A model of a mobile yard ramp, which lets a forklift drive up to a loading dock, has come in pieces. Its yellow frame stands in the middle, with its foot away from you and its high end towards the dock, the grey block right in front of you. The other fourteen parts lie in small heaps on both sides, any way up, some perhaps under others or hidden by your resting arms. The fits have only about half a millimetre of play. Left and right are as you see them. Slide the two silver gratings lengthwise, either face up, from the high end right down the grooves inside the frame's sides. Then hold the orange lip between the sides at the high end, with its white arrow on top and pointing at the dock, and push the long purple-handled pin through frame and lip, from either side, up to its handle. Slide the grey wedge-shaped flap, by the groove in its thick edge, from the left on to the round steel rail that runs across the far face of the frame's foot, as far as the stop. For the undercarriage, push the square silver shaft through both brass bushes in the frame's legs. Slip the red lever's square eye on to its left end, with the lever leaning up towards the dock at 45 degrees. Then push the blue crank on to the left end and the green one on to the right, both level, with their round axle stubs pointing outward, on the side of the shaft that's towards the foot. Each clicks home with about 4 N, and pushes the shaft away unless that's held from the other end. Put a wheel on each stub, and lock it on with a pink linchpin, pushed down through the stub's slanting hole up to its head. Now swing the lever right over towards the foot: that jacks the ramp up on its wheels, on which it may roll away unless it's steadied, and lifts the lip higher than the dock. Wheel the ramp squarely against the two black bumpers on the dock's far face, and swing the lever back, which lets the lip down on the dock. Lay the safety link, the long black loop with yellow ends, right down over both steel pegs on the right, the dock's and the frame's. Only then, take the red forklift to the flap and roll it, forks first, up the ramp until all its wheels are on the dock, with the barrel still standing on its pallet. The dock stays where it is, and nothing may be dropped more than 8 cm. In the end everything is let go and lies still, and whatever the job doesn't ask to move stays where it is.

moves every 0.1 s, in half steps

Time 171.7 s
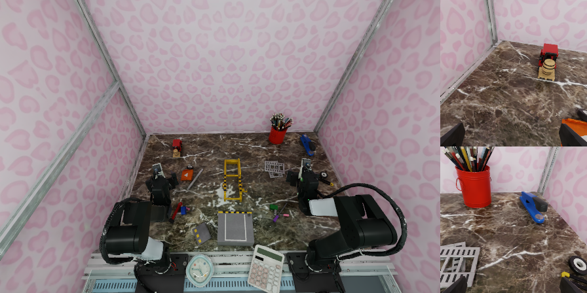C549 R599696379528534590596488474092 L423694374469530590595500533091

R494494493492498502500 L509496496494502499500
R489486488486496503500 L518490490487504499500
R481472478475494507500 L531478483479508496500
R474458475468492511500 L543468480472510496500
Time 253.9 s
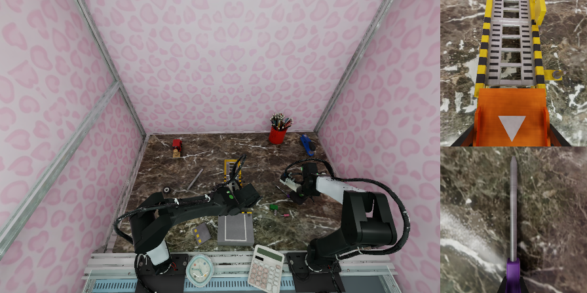C549 R586718351484597519576500565011 L511696342507583556600493498065

hold
L499502496
L501504494496500501490
R502500502500502500516 L501504494
R503500503500502500516 L501504496
R500494508502502502513 L497508497
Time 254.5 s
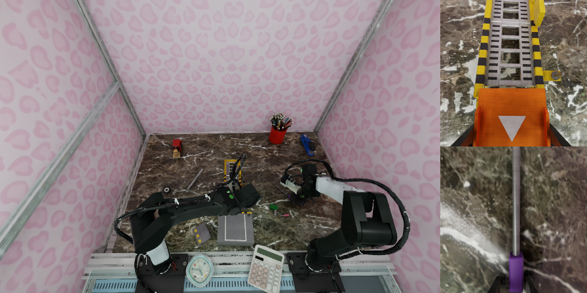C549 R587719348488598514576500565026 L512695342507583556600493498065

R500500500500500500500 L500500500500500500490
R500500500
hold
R499500504
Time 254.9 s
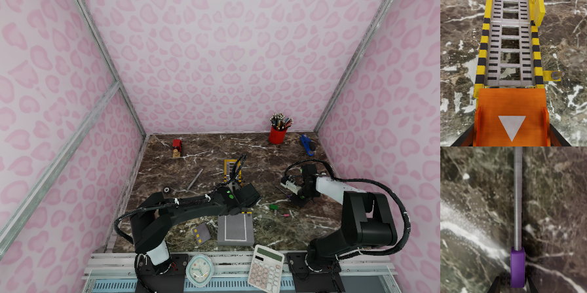C549 R588719347490599513576500565026 L512695342507583556600493498065

R495500507
R496500509 L496508499
R496500509 L494514499498500502490
R496500509 L492516500
R494500511 L493518497
R494500510 L493518495497502505490
R496500511 L493520495498502511490
R496500511 L491522496497502515490
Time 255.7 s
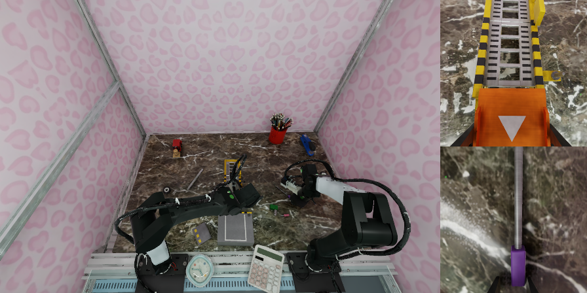C549 R588719346490599512576500564026 L512696342506583556600494498065

R496500509 L493522495497500515490
R494500510 L493516497499500515490
R494500510 L491522498498500511490
R494500511 L489526496498500509490
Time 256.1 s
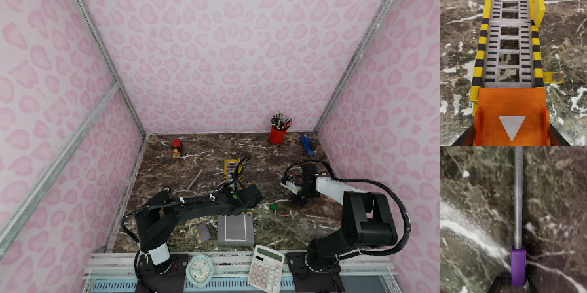C549 R588719346490599512576500564026 L513697343504582557600496498065

R496500511 L489526494495500507490
R494500511 L489526494495500507490
R494500511 L486524493495500507490
R496500511 L486524493495500507490
R494500511 L486524493495502507490
R494500511 L486524491495502507490
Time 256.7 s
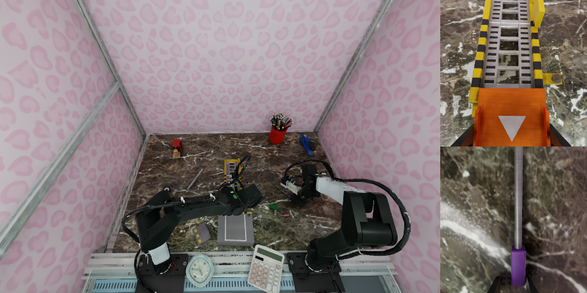C549 R588719346490599512576500564026 L513697343504582557600496499065

R494500511 L486524491495500507490
R494500511 L486524491493500508490
R494500511 L485522489493502508490
R494500511 L487520488492502508490
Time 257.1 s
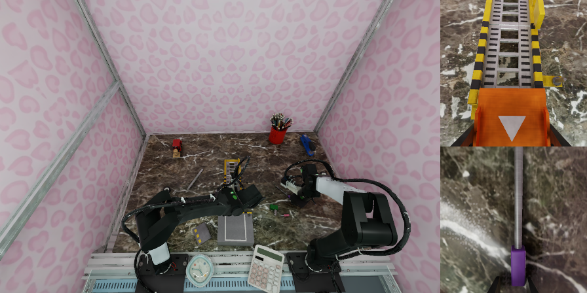C549 R588719346490599512576500564026 L513697344504581559600496499065

R494500511 L487520488492502508490
R494500511 L489518488492502508490
R494500511 L489518488492502508490
R496500511 L489518488492502508490
R494500511 L489516488492502508490
R494500511 L488516490493502508490
R494500511 L488516490493502508490
R494500511 L488516490493502508490
R494500511 L489516488493502508490
R494500511 L489516488493502508490
R494500511 L488516490493502508490
R494500511 L488516490493502508490
R494500511 L490514490493502506490
R494500511 L492510492495502505490
R496500511 L494506493495502505490
R494500511 L495502495497500503490
R494500511 L497498497498500502490
R494500511 L498494498498500500490
R494500511 L494492493498502498490
R494500511 L492492490495502497490
R494500511 L488490484493504495490
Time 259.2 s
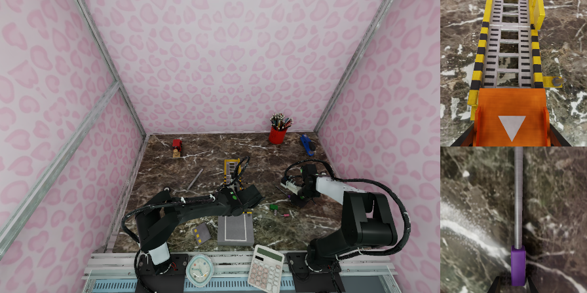C549 R588719346490599512576500564026 L513698344504581559600495499065

R494500511 L488490480490504494490
R496500511 L489490480491506496490
R494500511 L494490483491506496490
R494500511 L499490488493504495490
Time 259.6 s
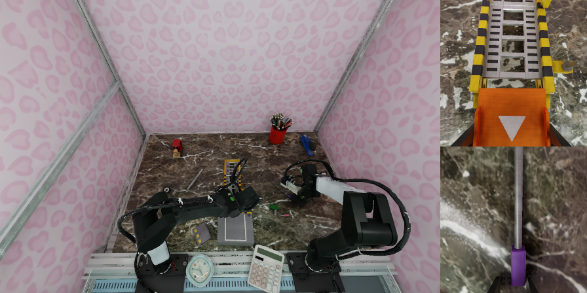C549 R588719346490599512576500564026 L510701340505585553600497497065

R494500511 L508470507505500493490
R494500511 L512464510508498490490
R494500511 L512464510508498490490
R494500511 L511464512508498490490
R494500511 L511466512508498490490
R494500511 L510466510508498490490
R496500511 L512468510508498490490
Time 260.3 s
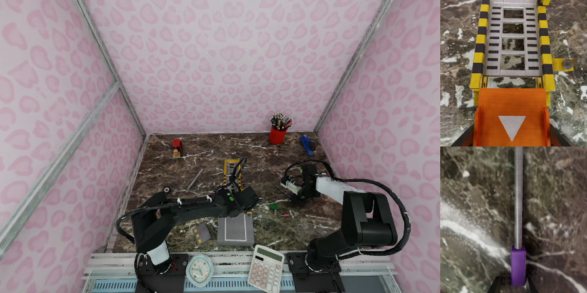C549 R588719346490599512576500564026 L510700339505585552600497496065

R494500511 L511474512507498492490
R494500511 L513482514507498492490
R494500511 L513488514507498492490
R496500511 L511494512507498494490
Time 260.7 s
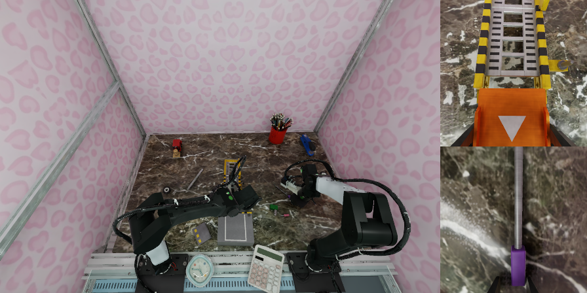C549 R588719346490599512576500564026 L510698339506585552600496496065

R494500511 L510494510507498494490
R494500510 L508494510505498497490
R494500511 L506496507
R494500511 L503498505
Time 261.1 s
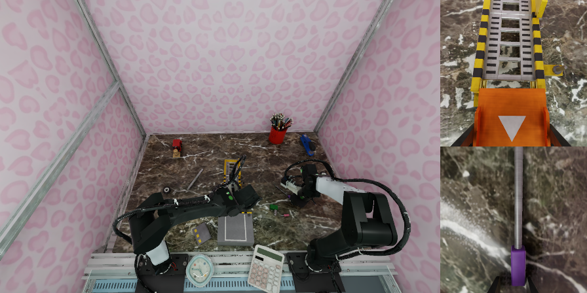C549 R588719346490599512576500564026 L511697340507584554600494497065

R494500511
R494500511
R494500511 L500504500
R494500511 L500506498
R494500511 L500506498
R494500511 L500504498
R494500511 L498506500
R494500511 L498506500
R494500511 L498506498
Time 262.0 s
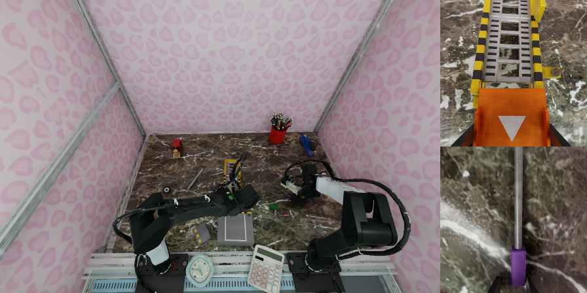C549 R588719346490599512576500564026 L511696341507584555600493497065

R494500511 L500504498
R496500511
R494500511
R494500511
R494500511 L496500499
R496500511 L494498499502502500490
R494500511 L492498500502504500490
R494500511 L490498500
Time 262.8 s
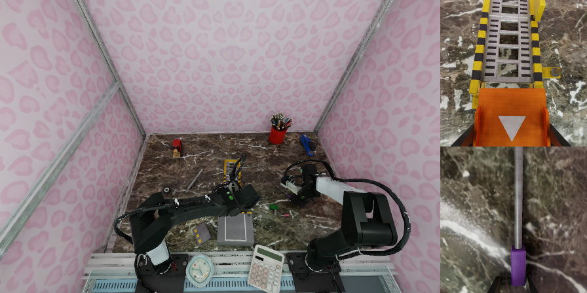C549 R588719346490599512576500564026 L511697341507583555600493497065

R494500511 L487498499
R494500511 L485500499
R494500511 L487498497
R494500511 L487498497
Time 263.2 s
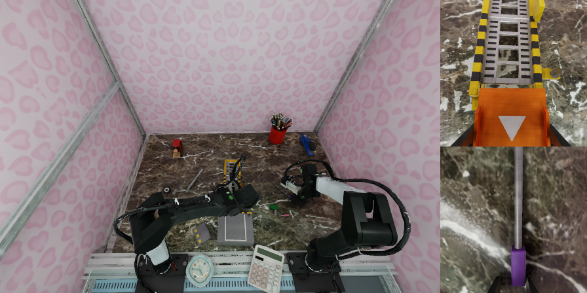C549 R588719346490599512576500564026 L511697341507583555600493497065

R494500511 L487498497
R494500511 L487498497
R494500511 L491496496
R494500511 L496496499
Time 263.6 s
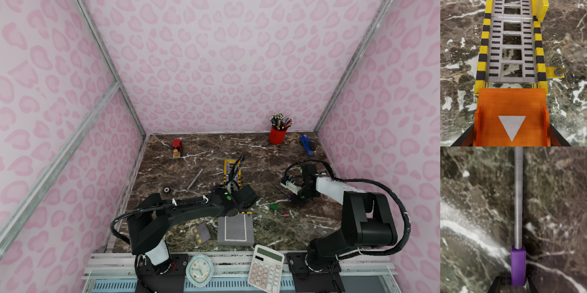C549 R588719346490599512576500565026 L510696341508583555600494496065

R494500511
R494500511
R494500511
R494500511
R494500511
R494500511
R494500511
R494500511
R494500511
R494500511 L502500498
R494500511
R494500511
R494500511 L502502500
R494500511 L502504500
R494500511 L502508500
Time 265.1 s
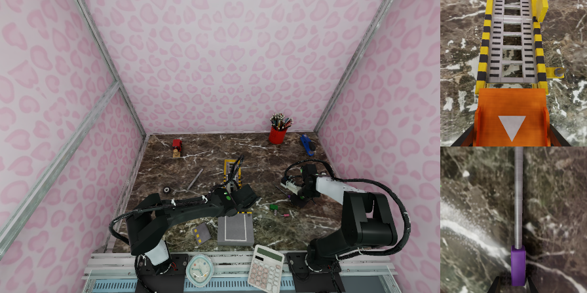C549 R588719346490599512576500565026 L510696341508583555600494495065

R494500511 L500510498
R494500511 L498510498
R494500511 L500510498498502502490
R496500511 L499508496
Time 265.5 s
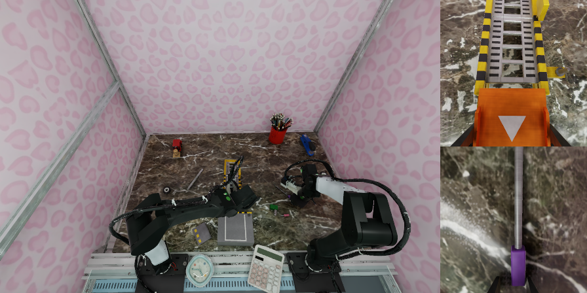C549 R588719346490599512576500565026 L510697341508583555600493495065

R494500511 L499510496498502509490
R494500511 L499512496499502513490
R494500511 L500514498499502515490
R494500511 L498516500499502516490
R494500511 L498518500499500515490
R494500511 L497518503500500510490
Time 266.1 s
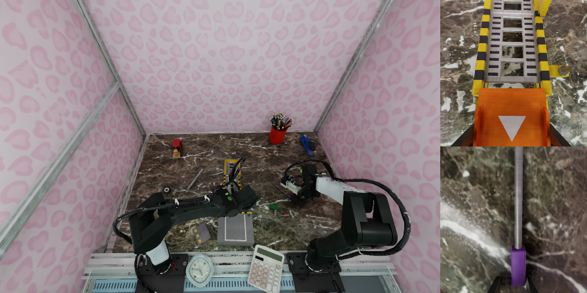C549 R588719346490599512576500565026 L510699341506584554600495495065

R494500511 L497514503502500510490
R494500511 L497512503502500508490
R494500511 L497512503502500508490
R494500511 L497512503502500508490
R494500511 L497512503502500510490
R494500511 L497512503502500510490
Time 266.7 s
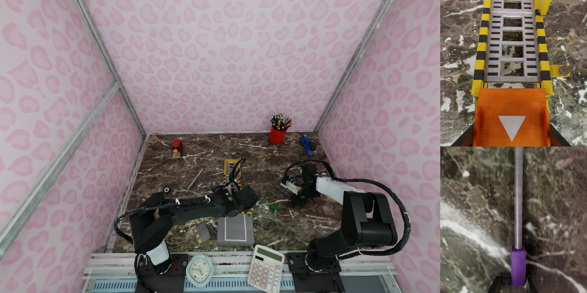C549 R588719346490599512576500565026 L510700341506584554600496495065

R494500511 L497510503502500508490
R494500511 L497502503501498506490
R494500511 L497498503
R494500511 L497496503
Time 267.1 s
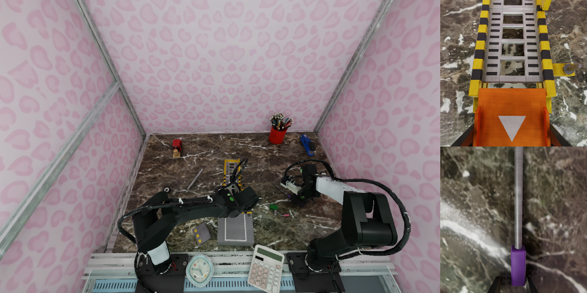C549 R588719346490599512576500565026 L510701341504584554600499495065

R494500511 L497496503
R496500511 L496496501
R494500510 L496496501
R494500511 L496498501
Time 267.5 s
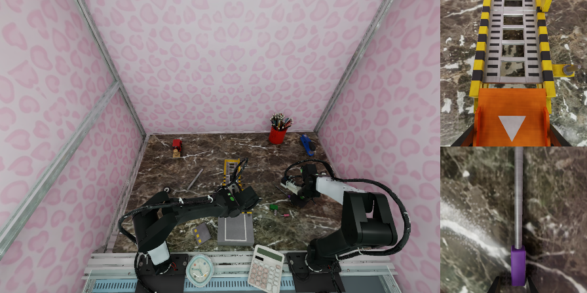C549 R588719346490599512576500565026 L510700341503584555600499495065

R494500511
R494500511
R494500511
R494500511 L500504498500500500490
R494500511 L503510495500502500490
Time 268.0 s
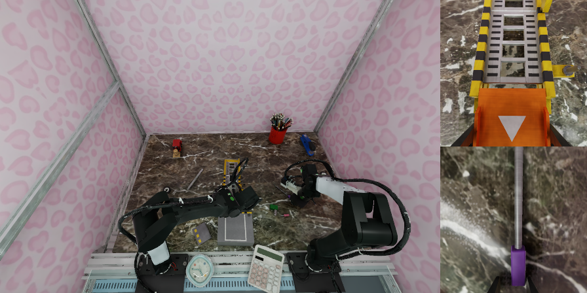C549 R588719346490599512576500565026 L509700341503584555600500495065

R494500511 L503510495
R494500511 L503514495
R494500511 L503518495
R494500511 L503520495
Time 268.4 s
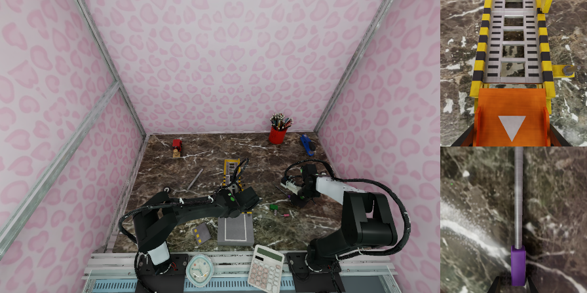C549 R588719346490599512576500565026 L509700341502583556600500495065

R494500511 L503522495
R494500511 L503522495
R494500511 L503520495
R494500511 L503520495
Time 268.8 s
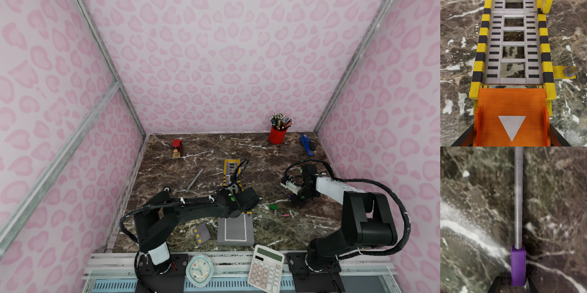C549 R588719346490599512576500565026 L510701342502583556600501495065

R494500511 L502518498
R494500511 L502518500
R494500511 L502514500
R494500511 L503512497
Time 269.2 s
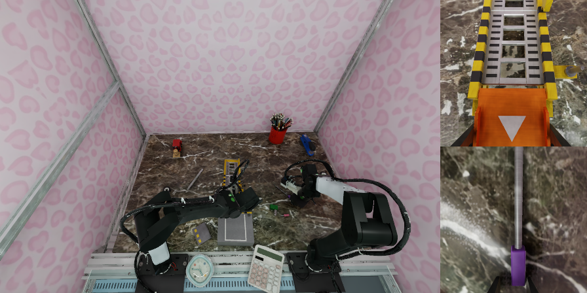C549 R588719346490599512576500565026 L510702342502583556600501495065

R494500511 L503512497
R494500511 L503512497
R494500511 L503510497
R494500511 L503510497
R494500511 L503508497
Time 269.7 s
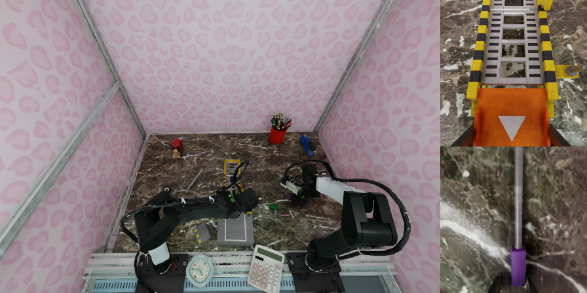C549 R588719346490599512576500565026 L509702342503583556600500495065

R494500511 L503506497
R494500511 L503504497
R494500511 L503502497
R494500511 L503500497
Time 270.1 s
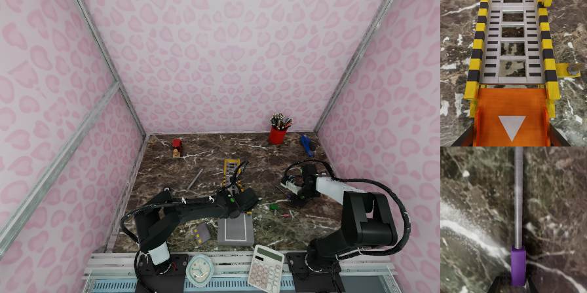C549 R588719346490599512576500565026 L510703342503583555600500494065

R494500511 L503500497
R494500511 L504500499
R494500511
R494500511
R494500511
R494500511
R494500511
R494500511
R494500511 L502498500
R494500511 L500498502
R494500511
R494500511
R494500511
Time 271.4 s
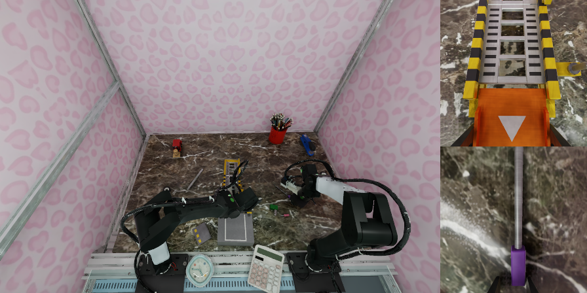C549 R588719346490599512576500565026 L510703341503584555600500494065

R494500511
R496500511
R494500511
R494500511
R494500511
R494500511
R494500511
R494500511
R494500511
R494500511
R494500511
R494500511
R494500511
R494500511
R494500511
R494500511
R494496511
R494492511
R496484509
R494476511505500505500
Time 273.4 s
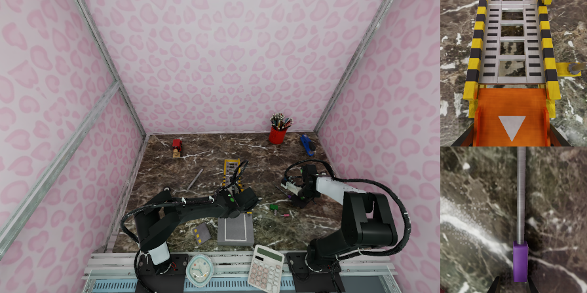C549 R589719344492599509576500565026 L510703342503584555600500494065

R495466515510500508500
R493454526517500511500
R492448541531500518500
R493444555542500524500
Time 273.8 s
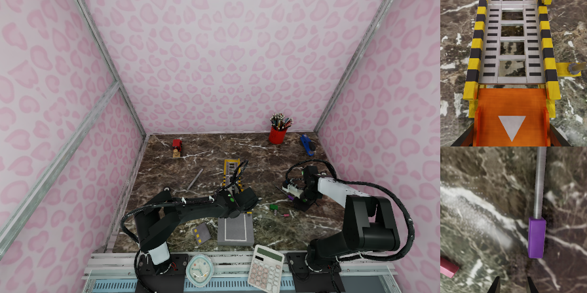C549 R590717339492600504576503564026 L510703342503584555600500494065

R489450562554500533500
R483458563560498540500
R478460568567496545500
R479454582574494547500
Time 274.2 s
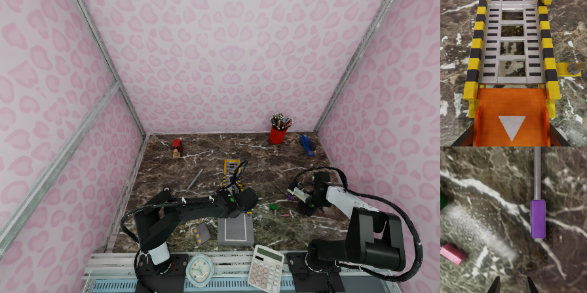C549 R591716336479597515579507561026 L510703342503584555600500494065

R481448590580494546529
R484444594582492546529
R485440591583490541517
R489434590582490539500
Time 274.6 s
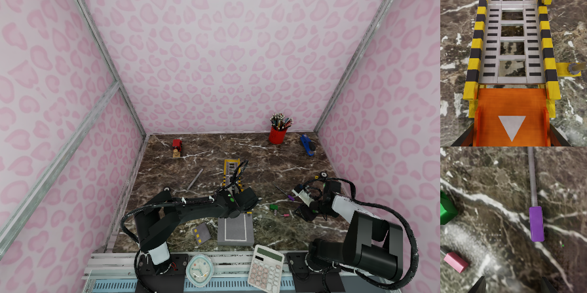C549 R589717337463587532579512560054 L510703342503584555600500494065

R490432588579490532500
R494430583573490525500
R497432579563490517500
R502434573554492511500
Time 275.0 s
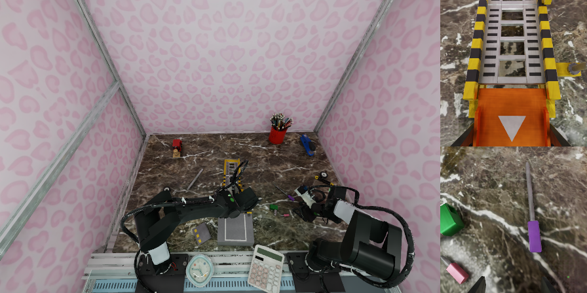C549 R588716339454577544578511562055 L510703342503584555600500494065

R503438569548492506500
R506442564544494505500
R505444562542494505500
R505446560540494504500
